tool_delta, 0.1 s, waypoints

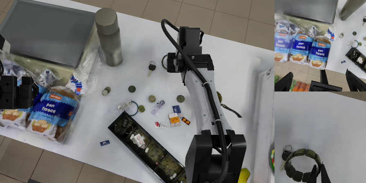R 148 712 399, 1 85 52, 100 0 -2, 6. L -282 473 193, 4 90 43, 100 -2 -5, 92. Camera 782, 0 93 37, 100 0 0

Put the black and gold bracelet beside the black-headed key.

R494505526500500499494 L500500500500500500500
